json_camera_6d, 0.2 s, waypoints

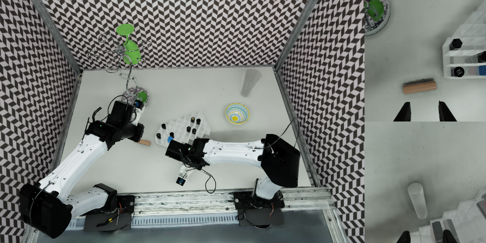R 37 150 919, -3 12 99, -90 -44 3, 33. L -178 29 876, 22 -2 98, 92 34 -20, 29. Camera 933, 0 -50 -86
{"right": {"position": [0.037, 0.150, 0.919], "rotation": [-0.435, 0.892, -0.119, -0.900, -0.435, 0.028], "gripper": 0.033}, "left": {"position": [-0.178, 0.029, 0.876], "rotation": [0.329, -0.940, -0.093, 0.919, 0.341, -0.198], "gripper": 0.029}}

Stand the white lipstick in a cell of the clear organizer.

{"right": {"position": [0.045, 0.156, 0.922], "rotation": [-0.400, 0.910, -0.110, -0.916, -0.395, 0.065], "gripper": 0.034}, "left": {"position": [-0.178, 0.029, 0.876], "rotation": [0.330, -0.940, -0.092, 0.918, 0.342, -0.199], "gripper": 0.029}}
